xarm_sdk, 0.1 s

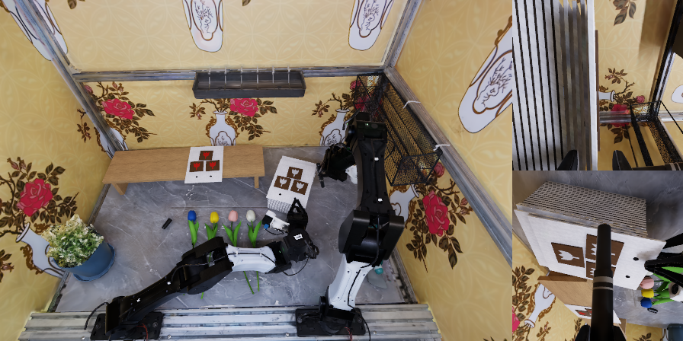R 380 -308 254, 29 35 -89, -94 29 -19, 15. L 346 -233 116, 99 -10 1, -2 -2 100, 27. Camera -132 -97 878, 64 0 -76, -2 -100 -2
right.set_servo_cartesian([379.8, -308.1, 253.8, -168.2, 24.4, -102.5])
right.set_gripper_position(136)
left.set_servo_cartesian([345.7, -232.8, 116.2, 89.2, -1.4, 84.3])
left.set_gripper_position(246)

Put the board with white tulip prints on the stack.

right.set_gripper_position(0)
left.set_servo_cartesian([346.1, -232.0, 116.2, 89.0, -0.3, 84.8])
left.set_gripper_position(257)
